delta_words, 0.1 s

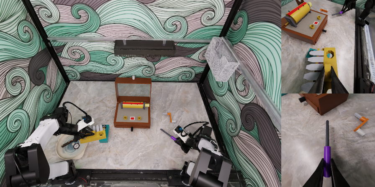R 230 859 370, -53 72 45, 66 1 75, 15. L -267 771 375, 74 66 17, 30 -10 -95, 14. Camera 900, 1 75 66, 100 -1 0

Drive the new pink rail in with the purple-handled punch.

R right 0 close 15 L left 3 up 26 away 20 tipaway 7 cw 1 tipright 5 close 14
